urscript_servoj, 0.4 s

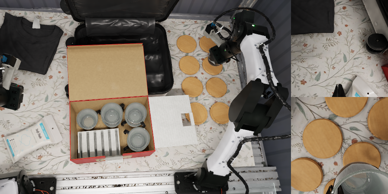R joints -12 124 111 -66 -10 -40, 462 -375 116, 24 14 -96, 49 -87 -1, 7. L joints 7 66 56 -48 12 19, 292 306 182, 54 -15 -83, -26 -97 1, 0. Camera 1 7 886, 35 -13 -93, -4 -99 12
servoj([-0.2061, 2.1577, 1.9387, -1.1483, -0.1817, -0.7038]) # right
rq_move(236) # right
servoj([0.1214, 1.1519, 0.9720, -0.8380, 0.2159, 0.3262]) # left
rq_move(255) # left

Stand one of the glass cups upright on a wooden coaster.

servoj([-0.2545, 2.2366, 2.0335, -1.1601, -0.2059, -0.7585]) # right
rq_move(255) # right
